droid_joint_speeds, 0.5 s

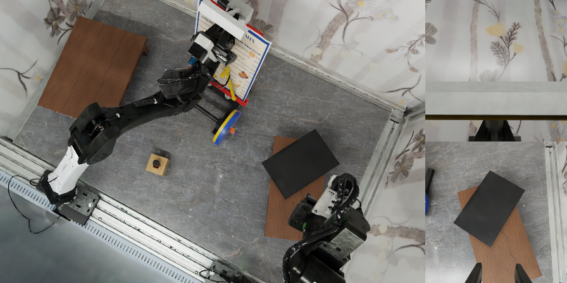R joints -9 71 84 -67 -5 -8, 301 -330 293, 58 1 -82, 3 -100 0, 32. L joints -30 137 109 71 -16 14, 565 27 410, 74 -14 66, -17 -99 -2, 14. Camera 203 -118 1022, 16 9 -98, 46 -89 -1

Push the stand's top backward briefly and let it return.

[0.00, 0.00, 0.00, 0.00, 0.00, 0.00, 0.66, -0.02, -0.08, -0.28, 0.27, -0.02, 0.03, 0.70]
